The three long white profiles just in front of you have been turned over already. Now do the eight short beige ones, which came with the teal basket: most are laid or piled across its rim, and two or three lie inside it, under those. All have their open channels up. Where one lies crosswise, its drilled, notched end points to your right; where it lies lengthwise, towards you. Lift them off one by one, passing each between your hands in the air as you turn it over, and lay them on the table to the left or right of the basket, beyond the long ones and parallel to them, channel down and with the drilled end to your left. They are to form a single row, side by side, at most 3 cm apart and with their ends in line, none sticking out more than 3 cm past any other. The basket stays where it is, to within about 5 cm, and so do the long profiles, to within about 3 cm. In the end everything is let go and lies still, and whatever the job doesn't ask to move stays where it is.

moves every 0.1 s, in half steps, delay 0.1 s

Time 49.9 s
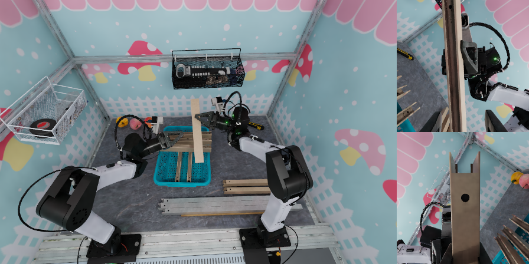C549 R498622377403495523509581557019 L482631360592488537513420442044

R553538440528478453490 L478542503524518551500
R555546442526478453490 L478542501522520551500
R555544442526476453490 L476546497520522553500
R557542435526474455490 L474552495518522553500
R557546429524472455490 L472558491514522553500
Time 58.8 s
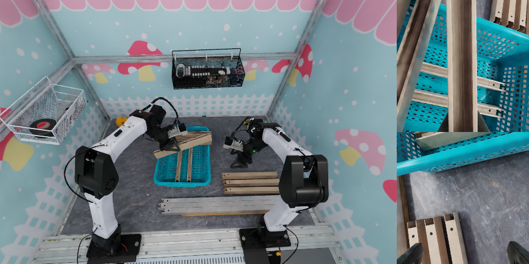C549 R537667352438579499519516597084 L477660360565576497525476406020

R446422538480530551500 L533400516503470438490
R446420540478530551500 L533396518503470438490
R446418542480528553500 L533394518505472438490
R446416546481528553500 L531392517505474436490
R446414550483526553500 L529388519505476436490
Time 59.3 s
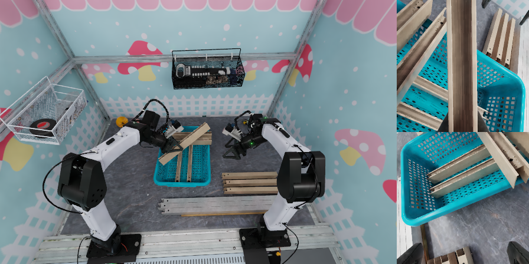C549 R528656358419559502529537588084 L480656359582556507536458417020

R446412552483524553500 L527386519507476436490
R443408553483522553500 L527380521507478436490
R444408551483520553500 L525376519509478436490
R446408550483518553500 L525372517509480436490
R448404548483518553500 L525370513511482436490
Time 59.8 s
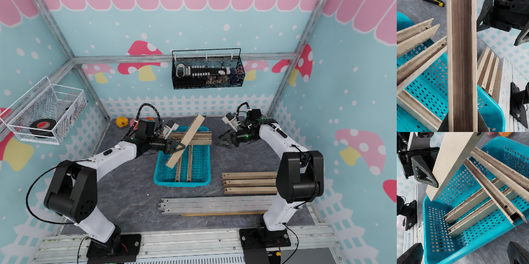C549 R519647366407535508529560575084 L483653360592533520537437432020

R448390548487516553500 L524366511511482436490
R448376548491516554500 L524362507511484436490
R450368550493516554500 L522362505511482438490
R452366546493516554500 L518364507511480440490
R464380536500512544500 L510380508514484453490
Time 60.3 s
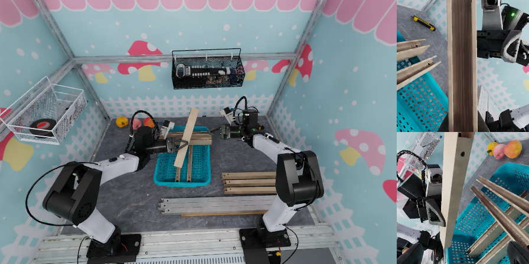C549 R509638373402512515519578560084 L487646360595509530524420445020

R468394535498512540500 L506392508512484457490
R474414535496514536500 L504404508512486463490
R481428531497514532500 L504418506510486464490
R485434529499514528500 L502424506509488468490
R493444522503512520500 L498430506513490475490
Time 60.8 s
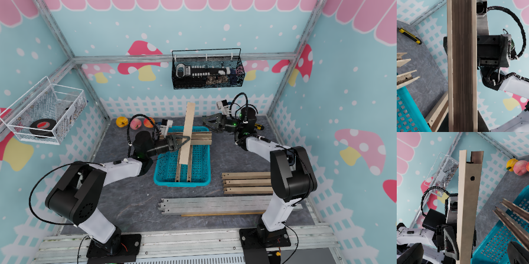C549 R503627377402496517506586551084 L490640360593495535513413452020

R495446520505512516500 L496430506515490477490
R495446520507512516500 L496432504515490479490
R493448522509512516500 L498434500515492479490
R493448524509512516500 L500436500515492481490
R493446524509512516500 L498436500515492481490
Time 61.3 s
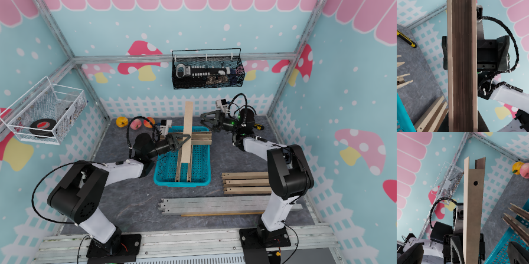C549 R501625379402492520502589545084 L490638361592490539508410457020

R495442522511512517500 L498438502515490481490
R497444518513510513500 L496440502517492483490
R501450516516510511500 L496442502519492485490
R503454514516508509500 L494444502521494487490
R503458512516508509500 L494444500521494489490
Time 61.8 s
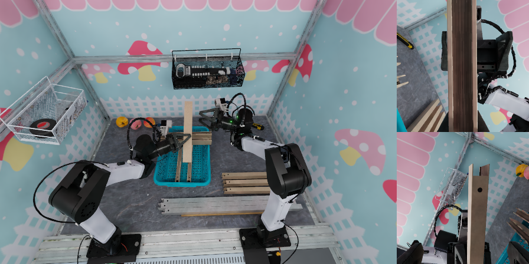C549 R500623380403489522499591542084 L491637361590487541506409459020

R503458512518508507500 L494444498521494489490
R503460512518508507500 L496448498520496491490
R504464510516508507500 L496454496518498491490
R504476506512506505500 L496462496514498495490
R502490502506504502500 L498470498510500496490
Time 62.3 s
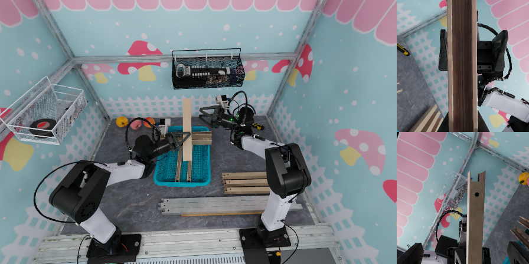C549 R500619382404484524498588548084 L490633361589482542504412453020

L498478498506500498490
L500482498
L500484498
L500492500
hold
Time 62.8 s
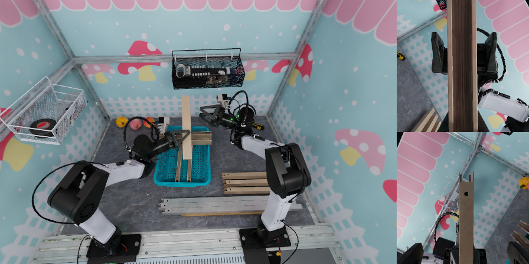C549 R500618382405483525498587549084 L490629361589479541502413451020

L500504500
L500506500
L500506500
L500506500
L500506500
L500506500
L500506500
L502506500
L502504498
L500504498
hold
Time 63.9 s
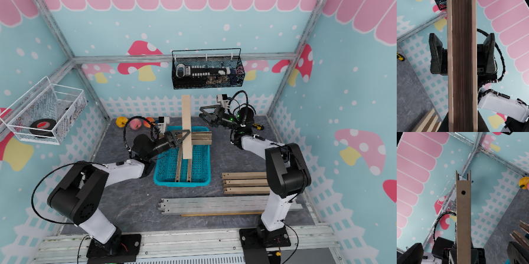C549 R500618382405484525498587549084 L490630361589479541503413451020

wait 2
R486500497
R470498497
R448498498
R434494501
R436492509
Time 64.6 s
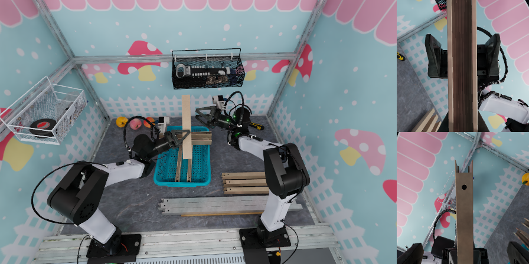C549 R493618379404484522497587549084 L490630361589479541503413451020

R443498515
R469508521498506500500
R487510521496506498500
R499506520498506500500
R501500518
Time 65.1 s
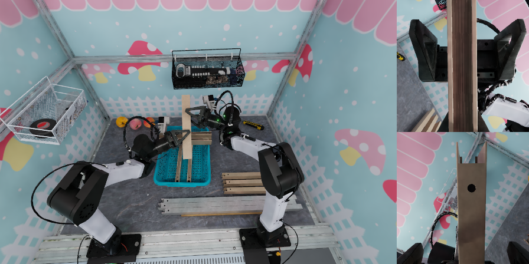C549 R485618379404485522497588548084 L490630361589480542503413451020

R503498516502506500460
R503500516502504500460
R501500512500504500460
R502502508500502500460
R500502504500502500464
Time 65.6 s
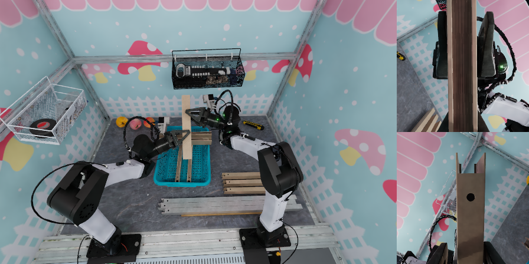C549 R485618380404485524498587548019 L490630361589479541503413451020

R502500502500500500482
R500500500500500500482
R500500500500500500482
L502502502500500500526
L502502502500500500526
L500500502500500500522
R500494498
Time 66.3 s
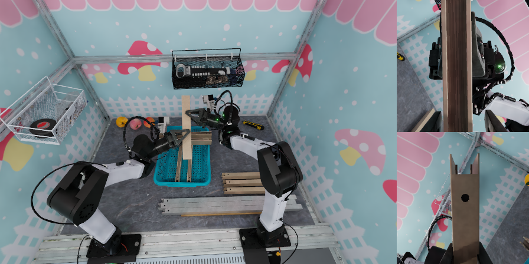C549 R485619381404486524499588548019 L490630361589479541503413450044

R502490498
R502490498
R516492493 L490506496
R529496489 L476508491
R549502480508494494490 L465514488504502506500
R563508471513490487490 L454518490509502514500
R568506457521480475490 L456520502519504525500
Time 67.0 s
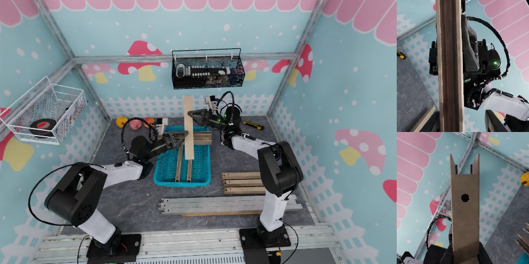C549 R490622382404488524501588548019 L486631360589481541504414450044

R565506447528474467490 L464524506524508535500
R559518441530468459490 L471532511526512543500
R553528440528466457490 L475536515524514547500
R553534440528464455490 L475536515524516549500
R557542437526464457490 L473540513522518551500
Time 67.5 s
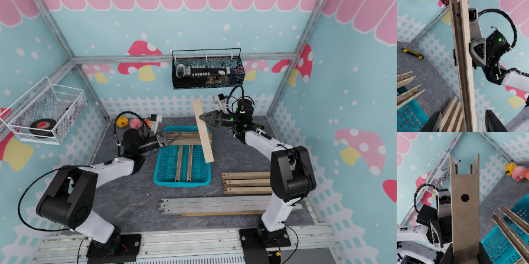C549 R502624379401507513514576564019 L479633363593495535521427435044

R561554429524462455490 L473546511520520551500
R568568423520460453490 L472550509518520551500
R574588421518458451490 L472554507516522551500
R580604418515458447490 L470560505512524551500
R586608410515456445490 L470570505508524552500
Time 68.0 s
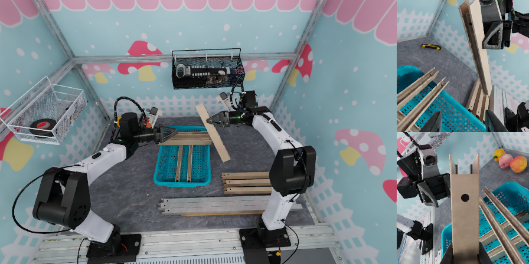C549 R511630376405530505522557579019 L474633368595517528533450420044

R586602406517456445490 L466582502504526552500
R582594406516456449490 L466586496500526552500
R572588411514458453490 L462580494500526552500
R545558432505470470490 L471568487496518538500
R543560440503474472490 L469564487496520538500
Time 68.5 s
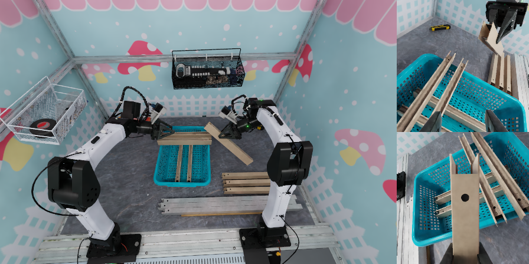C549 R524645368419558496521535591019 L469639372590539520533469411044

R547562444503478472490 L467562488496520538500
R540548450501482478490 L472550497497518532500
R542546450505482476490 L468552495494518534500
R544544452513480475490 L468554491494520536500
R538536454511484478490 L472548495495518532500
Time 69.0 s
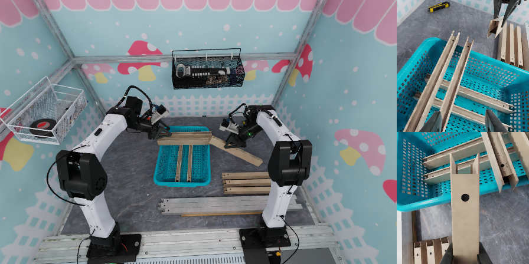C549 R533660362434575491513524596019 L465643374581556514527484405044

R542542456513484477490 L470550493495518532500
R544550460515484475490 L468550491494520534500
R540546460511484478490 L470546491493518530500
R540548464511484478490 L470546491493520530500
R536546468511486478490 L473548487491520528500
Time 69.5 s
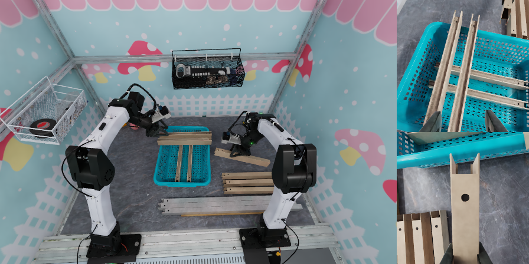C549 R540671359449586493506511599019 L461646377571569510518496402044

R534546464511486480490 L475546487491518526500
R528536465509488484490 L479544483489516524500
R523526471507490488490 L483540483487514519500
R517520473504492490490 L487534483485512515500
R515516471502494494490 L487534483485510513500
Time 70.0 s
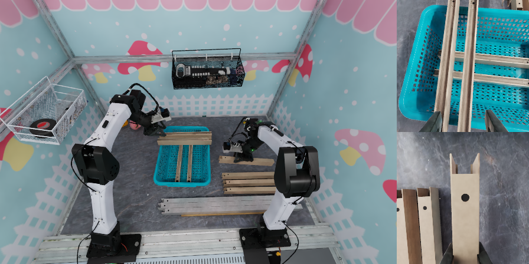C549 R546680357461592498499502600019 L458648379563577509509504401044

R511514469498496496490 L489534481483508511500
R509510468498496496490 L491534482484506509500
R507510468496496498490 L493532484484506509500
R508510466496496498490 L495532484484506507500
R508508464496496498490 L495532484484504507500
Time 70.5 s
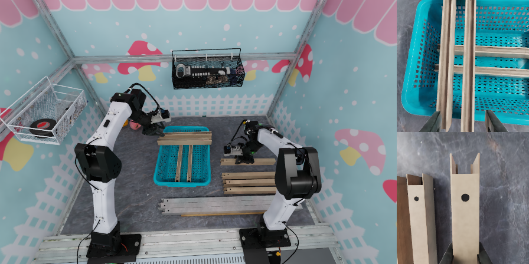C549 R548683357466594501496498600019 L457649379559580508505506400044

R504504466 L495530482484502505500
R502498466494500502490 L497530482482502505500
R499496468492500504490 L497528482482502503500
R498496466492500504490 L499528482482500503500
R498496466490500504490 L499524482484500501500
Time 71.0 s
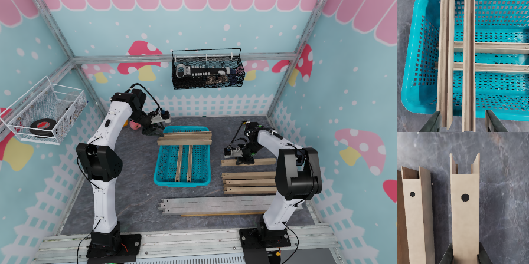C549 R549684357468595502495496600019 L456651379557582505504504400044

R498496464490500504490 L499516486488500501500
R497494468490500504490 L500510490492500500500
R497496474492500504490 L500508494
R497498484494500504490 L502504498
R494500490496500504490
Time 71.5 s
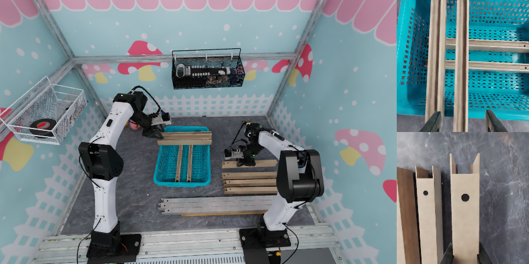C549 R549684353468595499495499600019 L456653377557582501504499400044

R494500496
hold
hold
hold
L502496502
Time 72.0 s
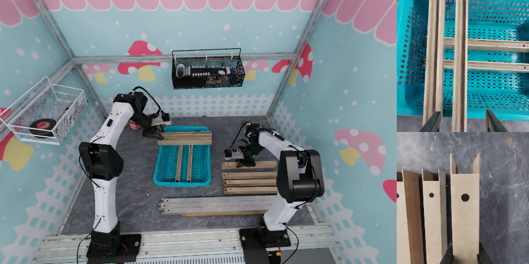C549 R549684352466594498495500600019 L456654377557582501504498400044

L502496502
L502496502
L502496502
R502516506 L524510507
R502534510504502498490 L543522512504500498500
R502548508 L565538513
R502558510 L574544511504500498500
R501550514502500496490 L563534515506500498500
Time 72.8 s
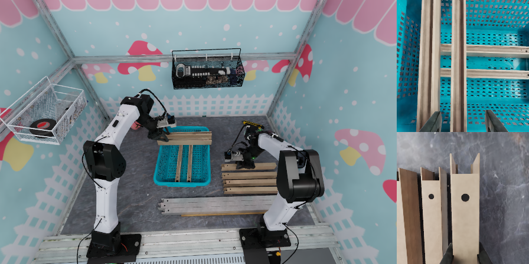C549 R549688351466594499495500600019 L465660376557582498501497400044

R501546514 L549536518508498498500
R504542510498500496490 L541540518508496500500
R504532506 L533550512502496502500
R504526506 L530546509
R504520506 L515528513504496502500
